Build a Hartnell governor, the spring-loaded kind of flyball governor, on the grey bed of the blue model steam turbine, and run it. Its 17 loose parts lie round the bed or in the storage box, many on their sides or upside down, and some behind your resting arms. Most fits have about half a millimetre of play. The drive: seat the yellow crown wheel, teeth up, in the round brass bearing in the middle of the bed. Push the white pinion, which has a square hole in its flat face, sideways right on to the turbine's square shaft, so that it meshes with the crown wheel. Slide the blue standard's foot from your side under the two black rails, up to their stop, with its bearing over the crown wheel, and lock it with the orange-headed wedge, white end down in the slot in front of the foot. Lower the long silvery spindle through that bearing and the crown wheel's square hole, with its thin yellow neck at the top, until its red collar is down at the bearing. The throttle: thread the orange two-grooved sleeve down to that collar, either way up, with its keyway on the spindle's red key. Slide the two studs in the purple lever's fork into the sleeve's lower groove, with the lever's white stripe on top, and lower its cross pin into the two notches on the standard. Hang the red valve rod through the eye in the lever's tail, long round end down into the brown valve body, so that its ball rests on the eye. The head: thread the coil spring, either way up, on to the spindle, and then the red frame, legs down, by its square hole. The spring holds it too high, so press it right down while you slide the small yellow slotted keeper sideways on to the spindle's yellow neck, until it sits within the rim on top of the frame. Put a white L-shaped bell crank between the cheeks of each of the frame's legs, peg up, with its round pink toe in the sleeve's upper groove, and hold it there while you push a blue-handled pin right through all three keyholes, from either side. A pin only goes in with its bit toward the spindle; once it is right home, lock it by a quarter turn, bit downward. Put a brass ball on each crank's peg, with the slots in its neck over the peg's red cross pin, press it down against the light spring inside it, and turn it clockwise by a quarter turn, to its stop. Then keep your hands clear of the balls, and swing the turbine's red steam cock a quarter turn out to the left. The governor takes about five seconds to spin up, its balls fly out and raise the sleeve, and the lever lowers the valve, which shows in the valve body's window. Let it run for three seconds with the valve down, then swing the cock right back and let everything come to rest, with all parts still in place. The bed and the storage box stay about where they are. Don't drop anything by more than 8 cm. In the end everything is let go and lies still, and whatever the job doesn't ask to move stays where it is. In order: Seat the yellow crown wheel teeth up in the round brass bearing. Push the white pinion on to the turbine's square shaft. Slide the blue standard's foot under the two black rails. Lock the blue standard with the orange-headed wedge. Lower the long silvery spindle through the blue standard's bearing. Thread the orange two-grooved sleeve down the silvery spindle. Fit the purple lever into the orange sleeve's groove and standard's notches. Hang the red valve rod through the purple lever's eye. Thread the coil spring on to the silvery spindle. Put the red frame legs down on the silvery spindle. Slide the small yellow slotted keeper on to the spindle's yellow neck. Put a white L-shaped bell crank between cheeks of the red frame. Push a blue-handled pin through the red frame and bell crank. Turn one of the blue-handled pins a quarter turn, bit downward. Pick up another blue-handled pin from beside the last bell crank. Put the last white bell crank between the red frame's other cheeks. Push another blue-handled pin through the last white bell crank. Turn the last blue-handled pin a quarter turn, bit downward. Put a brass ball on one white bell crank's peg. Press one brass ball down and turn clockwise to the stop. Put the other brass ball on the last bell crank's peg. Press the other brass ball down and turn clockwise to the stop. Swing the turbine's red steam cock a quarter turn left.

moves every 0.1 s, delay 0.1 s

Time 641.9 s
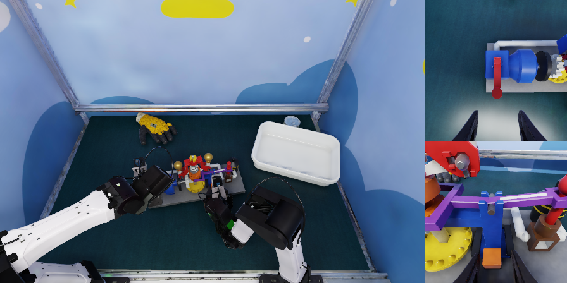C550 R502710369482530594598500518034 L447683347491583555598499518046

hold
hold
hold
hold
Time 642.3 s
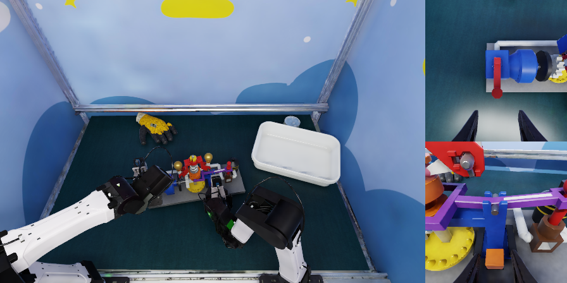C550 R501710369481530594598500519034 L447683347491583555598499518046

R500500500500501500466
R500500500500501500466
R501501500500501500482
R501501500500501500482
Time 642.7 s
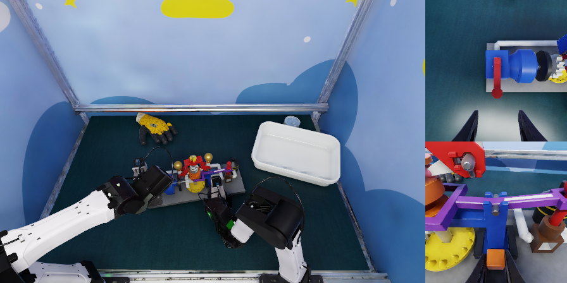C550 R501710369481529594598500519018 L447683347491583555598499518046

R501501500500501500482
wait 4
R501500500
R501499500498500500490
R501500500497500499490
R501500500496500499490
R501500500495500499490
R501501500495500499490
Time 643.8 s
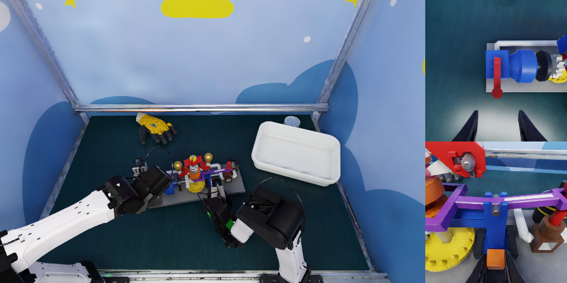C550 R501710369482530594598500519018 L447683347491583555598499518046

R501501500494500499490
R501501500494499499490
R501501500493499499490
R501501500493499499490
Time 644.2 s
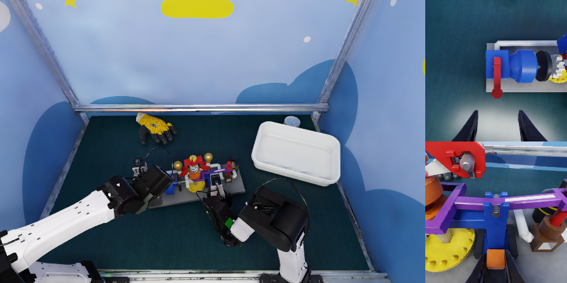C550 R501710369483533593598499518018 L447683347491583555598499518046

R501501500493499499490
R501501501493498499490
R501501501494498499490
R501501501494498499490
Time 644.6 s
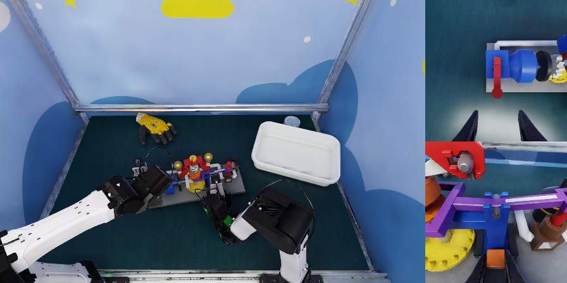C550 R501710369484537591598499518018 L447683347491583555598499518046

R501501501495499500490
R501501501495499500490
R501501501496499500490
R501502501496498500490
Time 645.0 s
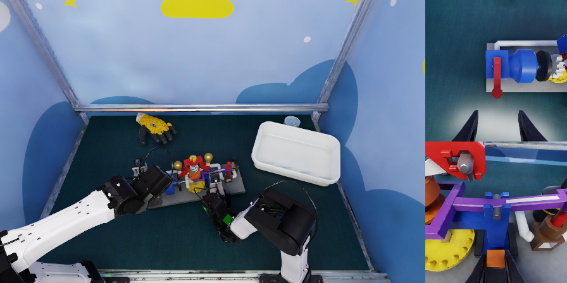C550 R501710369484539591598499518018 L447683347491583555598499518046

R501502501497498501490
R501502501497498501490
R501502501497499501490
R501502501497499500490
R502502501497499500490
R501502501497498501490
R501502501497498501490
R501502501497498501490
R501500500497498500490
R500499499497498500490
R500498499496498500490
R500497499496498500490
R501497500496498501490
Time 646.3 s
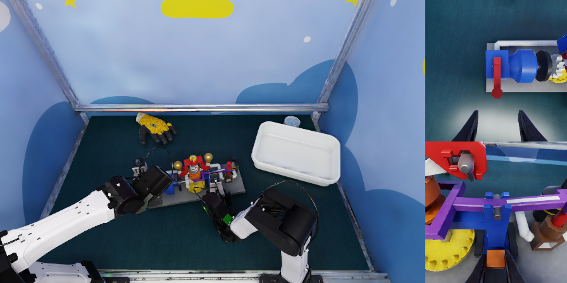C550 R501710369484540590598498518018 L447683347491583555598499518046

R501497500496499501490
R501497500496499501490
R501497501496499501490
R501497500496499501490
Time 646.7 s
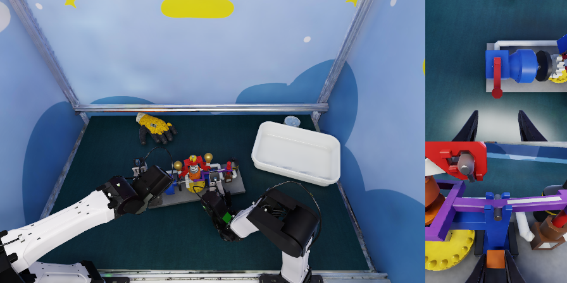C550 R501710369484542590598498518018 L447683347491583555598499518046

R501497500497499501490
R501497500497499501490
R501497500
R501497500
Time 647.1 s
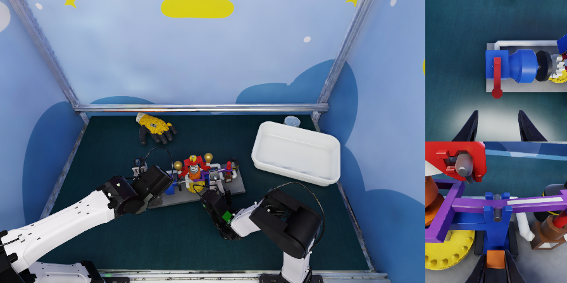C550 R501710369484544588598499519018 L447683347491583555598499518046

R501497500
R500497501
R500497501
R500497501
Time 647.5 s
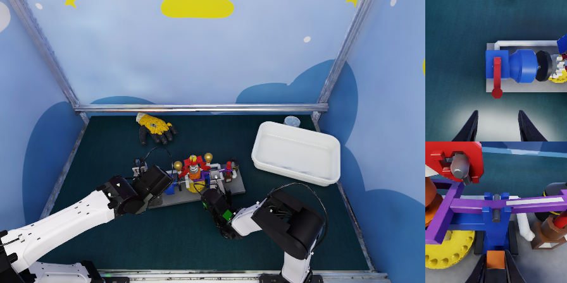C550 R501710369483546587598500519018 L447683347491583555598499518046

R500497501
R500497501
R500497501
R500497501
R500497501
R500497501
R500497501
R500498501
R500498501
R500497501
R500498501
R500498501
R500498501
R500498501
R500498500
R500498501
R500497500
R499495499501500501490
R499495499
R499494499
R500497501
R500500502
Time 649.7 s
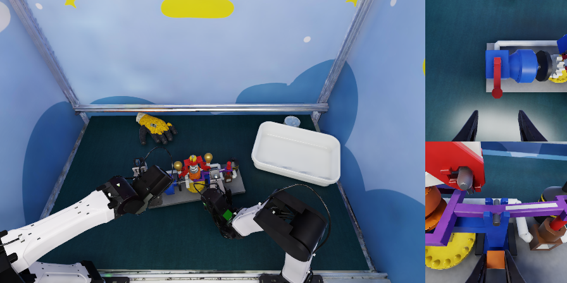C550 R501708369483545588598499519018 L447683347491583555598499518046

R500501502
R500502503
R500502503
R500502502
R500502502
R500502502
R500502502
R500502502
R500502502
R500501502
R499502502500500501508
R499501502
R499501502
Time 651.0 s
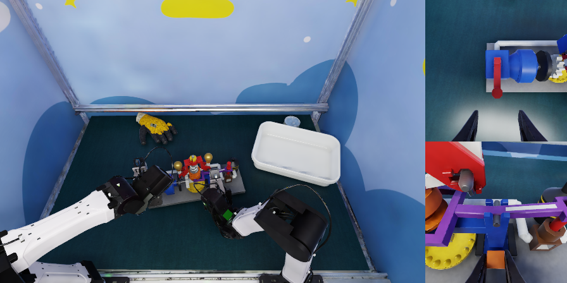C550 R501708369483545588598499519018 L447683347491583555598499518046

R499502503
R500502502
R499502502
R499503502
R499504502
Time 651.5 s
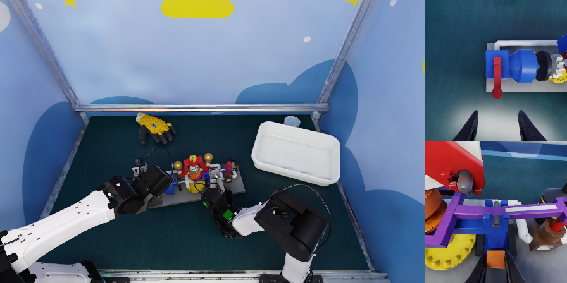C550 R501708369483545588598500520019 L447683347491583555598499518046

R499505501
R500506501
R500507500
R499508499
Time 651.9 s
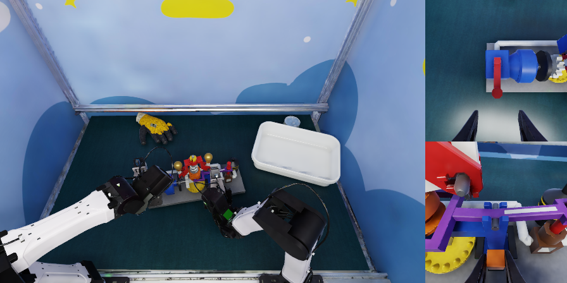C550 R501708370483543588598501519019 L447683347491583555598499518046

R500508499
R500508498
R500508498
R500508498
R500508498
R500508498
R500508498
R500508498
R500508498
R500508498
R499507497
R499506495
R499507495
R499507495
R499507495
R499508495
R499508495
R499509495
R499509495
R499509495
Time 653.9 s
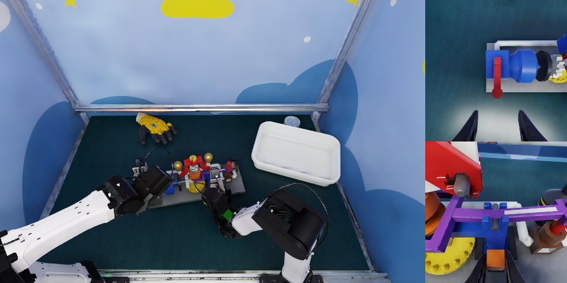C550 R501708370483543589598501519019 L447683347491583555598499518046

R499509495
R499509495
R499509495
R499509495
R499509495
R499509495
R500508496498499499514
R500507497498499499505
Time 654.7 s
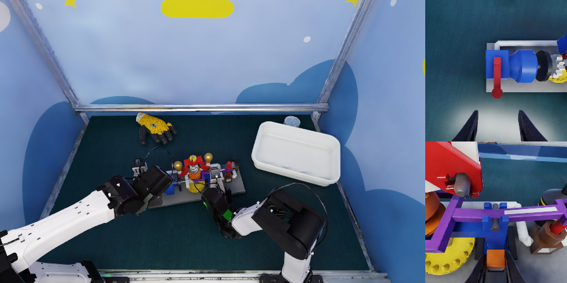C550 R501708370483543589598501519021 L447683347490583555598499518046

R500508495497499498500
R498512492496498497500
R498513491496498496500
R498513491496498496500
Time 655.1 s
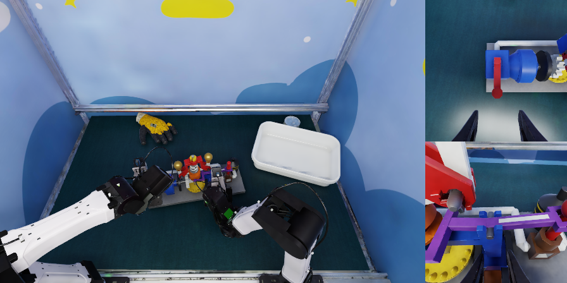C550 R502706371483541590598502517025 L447683347490583555598499518046

R498513491496498496500
R499513492496498497500
R500512492496498497500
R500511493496498497500
R501509494497498497500
R500507495497499498500
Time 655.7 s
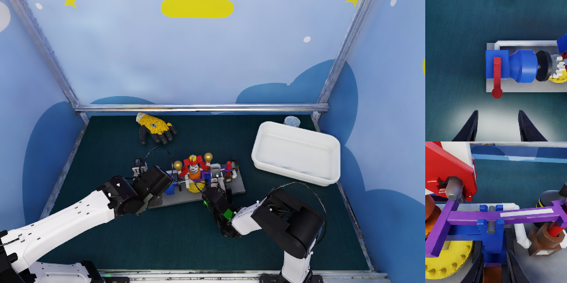C550 R502708371484542589598501518025 L447683347490583555598499518046

R500505496
R500504497
hold
hold
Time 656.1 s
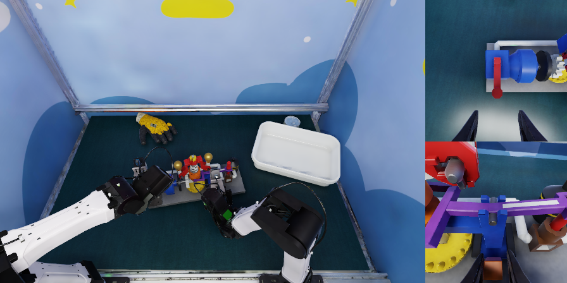C550 R502709370484545588598499518025 L447683347490583555598499518046

hold
R499502497
R498503495
R498503496
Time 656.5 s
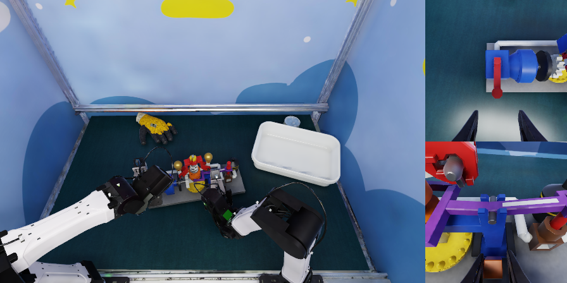C550 R502710369484545588598499518025 L447683347490583555598499518046

R498502497
R499501499
hold
R499497501
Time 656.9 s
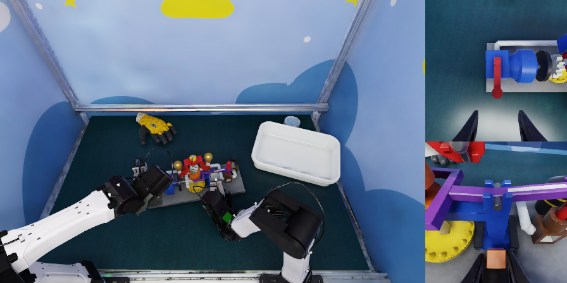C550 R501712367483546587598499519025 L447683347490583555598499518046

R499495502503500502500
R499495502503500502500
R499496502
R499496502
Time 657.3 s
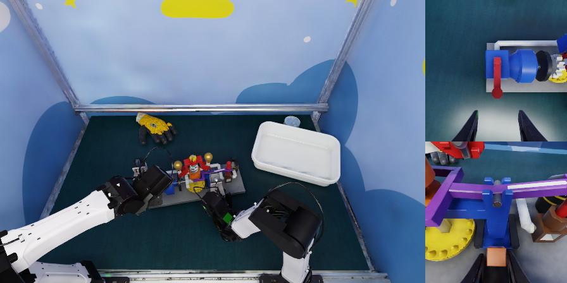C550 R501712367483546587598500520024 L447683347490583555598499518046

R500497502
R500498501
hold
hold
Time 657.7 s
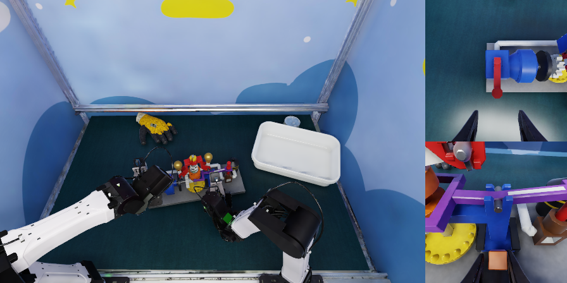C550 R501711368482544588598501519024 L447683347490583555598499518046

hold
hold
R502501501499501499495
R503501501499501499495
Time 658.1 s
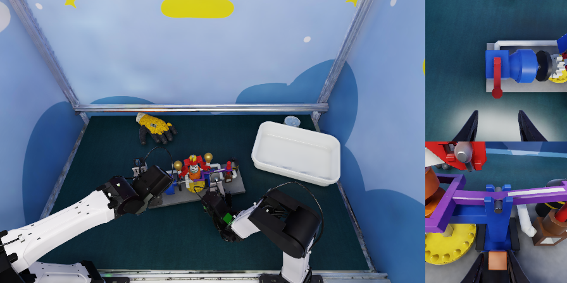C550 R501711368482544588598500519024 L447683347490583555598499518046

R503501501499501499495
R502501501499500500495
R501501501499500500495
R501501500499500500495
